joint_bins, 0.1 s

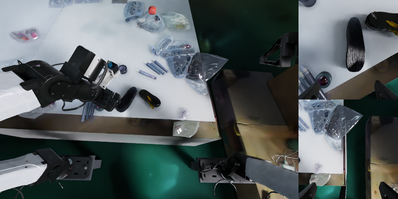R joints -13 76 98 -85 -6 -12, 270 -352 315, 47 1 -88, 0 -100 -1, 95. L joints -33 76 53 -44 0 -2, 251 146 118, 33 -21 -92, -52 -86 1, 82. Camera 33 -5 548, 44 -1 -90, 2 -100 2

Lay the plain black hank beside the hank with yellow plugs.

128 128 128 128 128 128 255 127 129 126 131 128 130 206
